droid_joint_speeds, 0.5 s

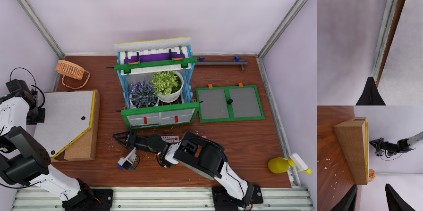R joints 60 132 54 79 -15 -90, 229 190 88, 25 97 1, -1 -1 100, 51. L joints 32 107 82 -52 -23 25, 306 565 96, -4 44 -90, 13 -89 -44, 0. Camera 9 11 875, 42 0 -91, -2 -100 -1

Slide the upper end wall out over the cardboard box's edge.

[0.00, 0.00, 0.00, 0.00, 0.00, 0.00, 0.44, 0.00, 0.00, 0.00, 0.00, 0.00, 0.00, 1.00]
